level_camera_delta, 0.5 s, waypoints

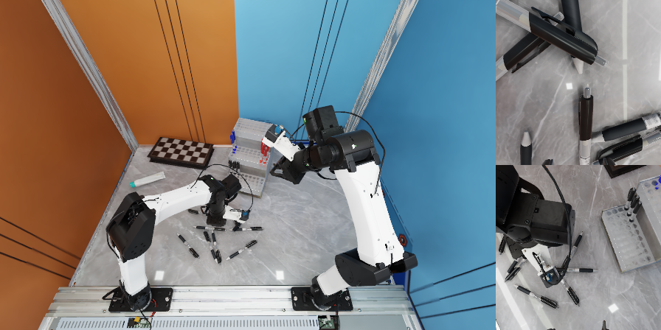R 81 481 390, -57 74 36, 56 3 83, 27. L -111 803 385, -1 100 2, -12 2 -99, 30. Camera 878, 0 76 65, 100 0 0

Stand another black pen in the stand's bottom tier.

R500501500500500499501 L496500495498500502501
